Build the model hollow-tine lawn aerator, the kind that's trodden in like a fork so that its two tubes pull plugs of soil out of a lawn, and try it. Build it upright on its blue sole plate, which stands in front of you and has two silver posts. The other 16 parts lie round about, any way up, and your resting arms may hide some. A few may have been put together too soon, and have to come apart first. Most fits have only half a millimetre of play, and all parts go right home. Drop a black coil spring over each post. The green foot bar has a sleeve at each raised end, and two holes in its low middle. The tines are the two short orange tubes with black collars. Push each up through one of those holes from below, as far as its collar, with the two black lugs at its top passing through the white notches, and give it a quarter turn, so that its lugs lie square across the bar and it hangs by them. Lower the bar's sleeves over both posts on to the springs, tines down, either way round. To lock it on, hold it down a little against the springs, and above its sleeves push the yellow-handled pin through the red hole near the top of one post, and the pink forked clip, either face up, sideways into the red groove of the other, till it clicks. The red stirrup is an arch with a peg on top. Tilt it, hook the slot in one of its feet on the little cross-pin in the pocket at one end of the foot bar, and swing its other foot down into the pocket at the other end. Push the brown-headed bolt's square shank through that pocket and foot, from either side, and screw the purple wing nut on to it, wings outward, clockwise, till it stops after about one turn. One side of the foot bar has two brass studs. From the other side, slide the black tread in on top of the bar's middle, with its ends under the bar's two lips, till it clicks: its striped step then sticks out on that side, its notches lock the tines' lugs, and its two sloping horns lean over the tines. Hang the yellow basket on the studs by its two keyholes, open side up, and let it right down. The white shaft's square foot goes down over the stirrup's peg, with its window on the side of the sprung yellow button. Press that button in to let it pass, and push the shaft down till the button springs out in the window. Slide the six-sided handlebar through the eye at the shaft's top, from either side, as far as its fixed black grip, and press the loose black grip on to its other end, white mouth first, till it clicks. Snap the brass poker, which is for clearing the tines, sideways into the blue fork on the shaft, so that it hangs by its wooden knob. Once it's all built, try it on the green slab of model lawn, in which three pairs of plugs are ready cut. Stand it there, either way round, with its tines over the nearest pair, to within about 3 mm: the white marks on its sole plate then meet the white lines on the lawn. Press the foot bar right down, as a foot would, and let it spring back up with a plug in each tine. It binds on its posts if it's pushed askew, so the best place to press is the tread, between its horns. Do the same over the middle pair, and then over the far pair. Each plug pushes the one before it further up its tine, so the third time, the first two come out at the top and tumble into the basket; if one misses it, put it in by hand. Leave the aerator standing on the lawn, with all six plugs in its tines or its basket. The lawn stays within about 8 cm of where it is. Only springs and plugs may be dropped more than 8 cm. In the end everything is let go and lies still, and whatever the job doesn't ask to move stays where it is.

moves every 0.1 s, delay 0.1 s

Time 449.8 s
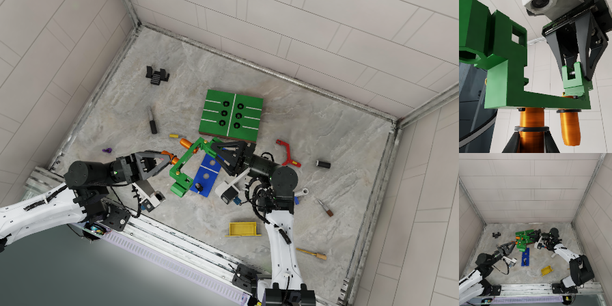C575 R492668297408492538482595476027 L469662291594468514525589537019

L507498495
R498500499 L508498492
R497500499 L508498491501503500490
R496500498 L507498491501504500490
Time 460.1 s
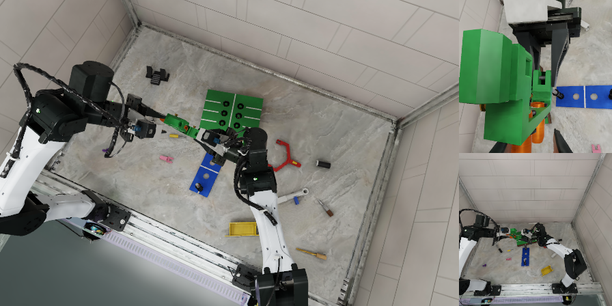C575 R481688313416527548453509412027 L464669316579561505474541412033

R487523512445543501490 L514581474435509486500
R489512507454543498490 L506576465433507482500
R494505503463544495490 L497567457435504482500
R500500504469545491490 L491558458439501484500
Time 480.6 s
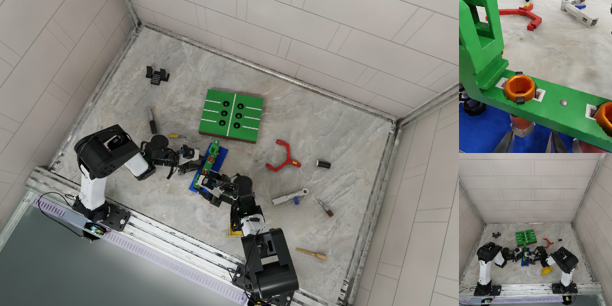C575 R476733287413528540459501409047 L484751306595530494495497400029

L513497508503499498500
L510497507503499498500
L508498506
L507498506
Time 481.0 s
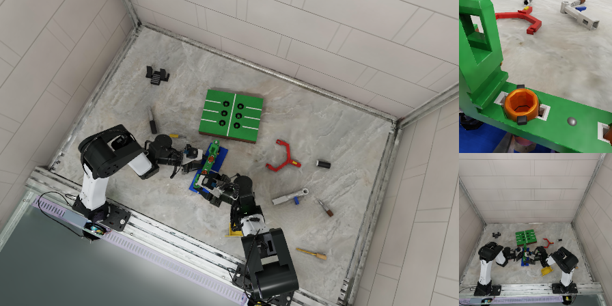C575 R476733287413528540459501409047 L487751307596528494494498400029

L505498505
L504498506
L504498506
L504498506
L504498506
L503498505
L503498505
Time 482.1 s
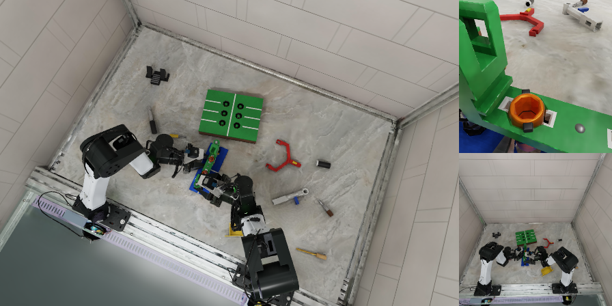C575 R477733287412528540459501409047 L488751308596528494494499400029

L501498501
L501498501
L501498501
L501498501
L501498501
L501498501
L501498501
hold
L499498497
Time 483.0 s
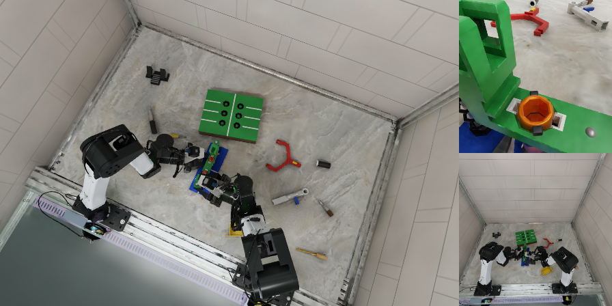C575 R477733287412528540459501409047 L489751309596528497497500400029

L499498497
L499498497
L499499497500502499495
L499499497500502499495
L499499497500502499492
L499499498500502500492
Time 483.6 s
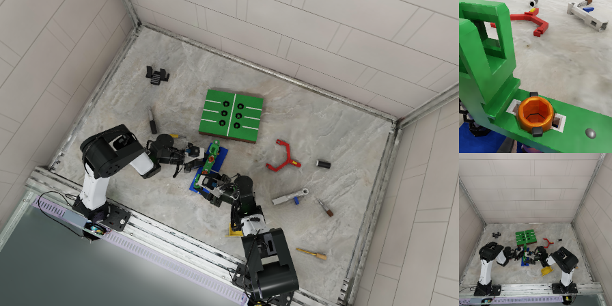C575 R477733287412528539459501409047 L489751309596528496496500400024

L499499498500501500492
L499499500500501500492
L499500500500500500495
L499500500500500500495
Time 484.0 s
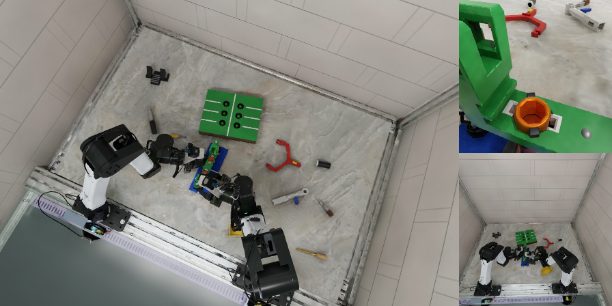C575 R477733287412528539459501409047 L489751308596528495495500400019

L498503495499507501506
L496506491498513502500
L497505490498516502500
L497505491498517502500
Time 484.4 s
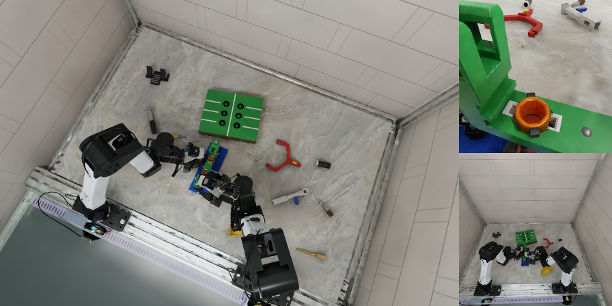C575 R476733287412528539459501409047 L489751308596528491491499400019

L497504492498515502500
L497504492498515502500
L497504492499513502500
L497504493499513502500
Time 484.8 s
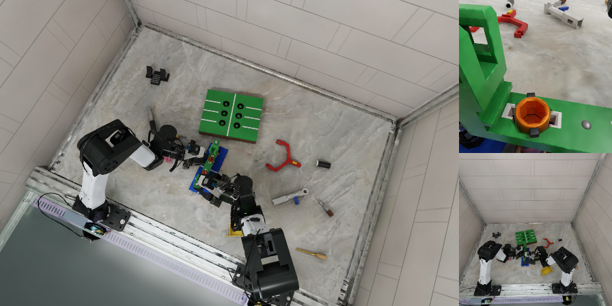C575 R476733287412528539459501409047 L489751308594527479478500402019

L496503494498512502500
L496503494498511502500
L497503494498510502500
L497503494498510502500
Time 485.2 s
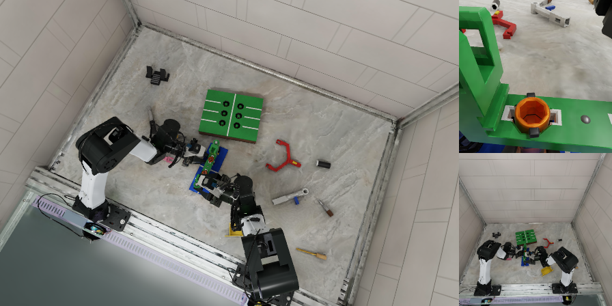C575 R476733287412528539459501409047 L489751308591527469468500405019

L497503494498509502500
L497502494498509502500
L496502495498508502500
L496502495498508502500
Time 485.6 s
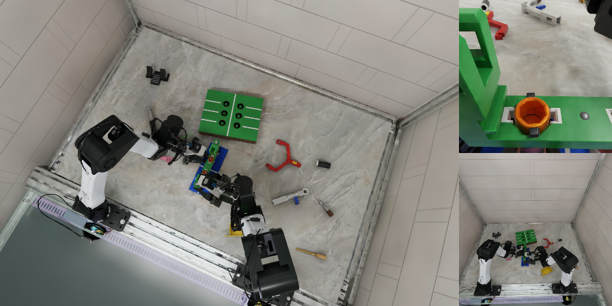C575 R476733287412528539459501409047 L488751308589527463461500408019

L497502495498508502500
L497502495498508502500
L497501495498507501500
L498500497498507501500
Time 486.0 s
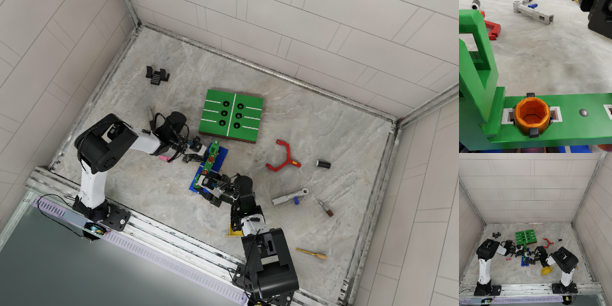C575 R476733287412528539459501409047 L488751308586528458456500410019

L499500498498506500500
L500499499499505500500
L500499499499504499500
L500499498498503500500
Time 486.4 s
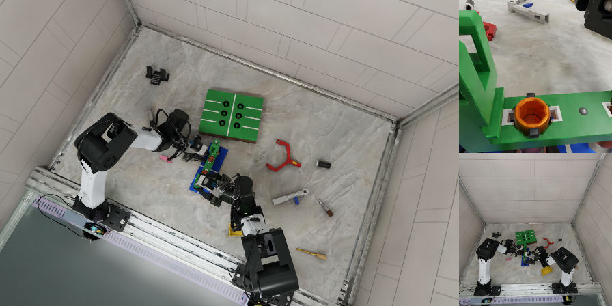C575 R477733287413528540459502409047 L489751308584529455453500412019

L500499499498503499500
hold
L500499499498502499514
L500499499498502500509
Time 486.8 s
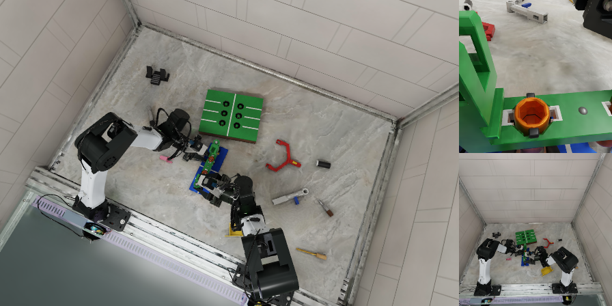C575 R477733287413528540459502409047 L489750308584529454452501413021

hold
L497504497
L497504497
L497504498
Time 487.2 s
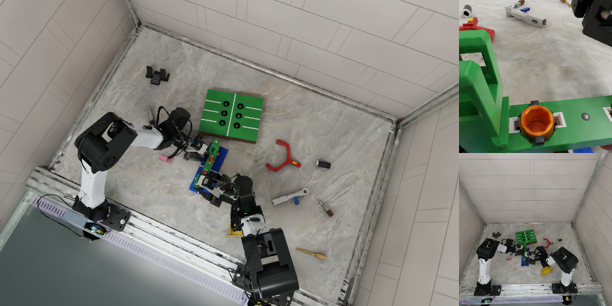C575 R476733287412528540459501409047 L489749308584527452450502413029

L498504498
L498504499
L499504500
L499503500
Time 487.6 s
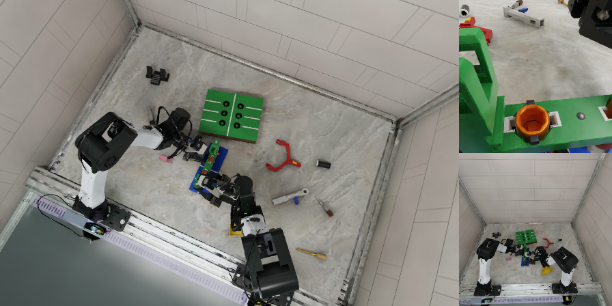C575 R476733287412528540459501409047 L489750308583527451450500414029

L499503500
L500502501
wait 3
L493499505500497500504
L486497509500494501500
L478497512500492502500
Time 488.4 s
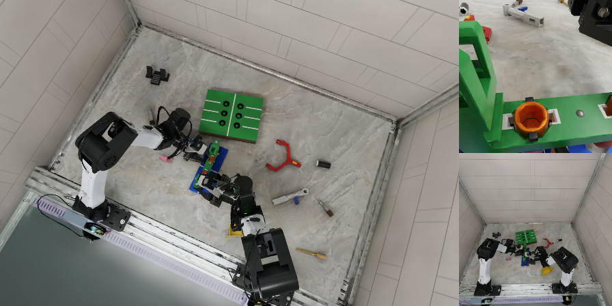C575 R476733287412528540459501409047 L488750308583527452450499413031

L476494515501490503500
L478493515504490505500
L481491514506491507500
L484490512508492508500
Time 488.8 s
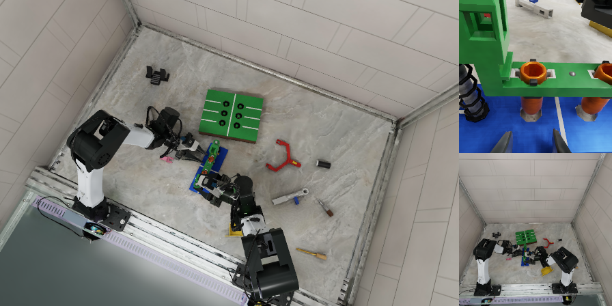C575 R476733287412528540459501409047 L480751312586530459459495409032

L484490511509493508500
L481491510509494509500
L478493509509494511500
L475494507509494512500
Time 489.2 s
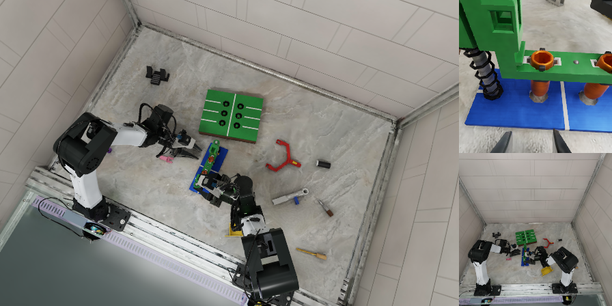C575 R476733287412528540459501409047 L476749315586540467465498406032

L473494505509494513500
L470495503509495514500
L468495502509495514500
L464496500508496516505
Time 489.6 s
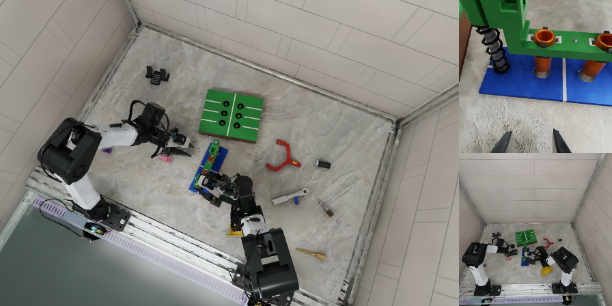C575 R476733287412528540459501409047 L469748317582552476471501404032

L462497497508497517505
L460498495507498518500
L458499492506498518500
L457499490505499518500
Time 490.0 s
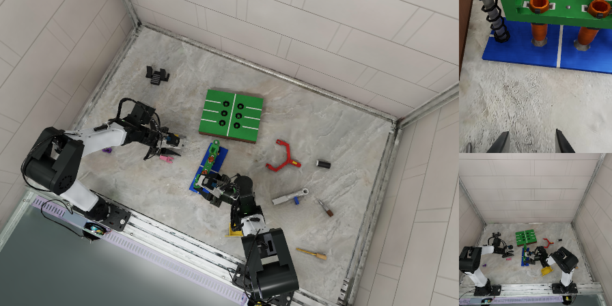C575 R476733287412528540459501409047 L459746318574565483474504404036

L458499489504499518500
L461499489503501518500
L462500488501501518500
L464500488500502517500
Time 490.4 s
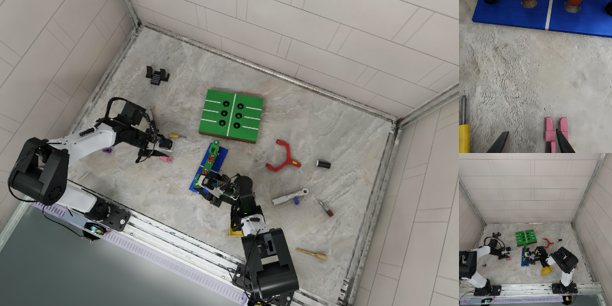C575 R476733287412528540459501409047 L448746316563576487475504403036

L465497490500502516500
L473492496502502512500
L481488502503501508500
L489488503504501505500
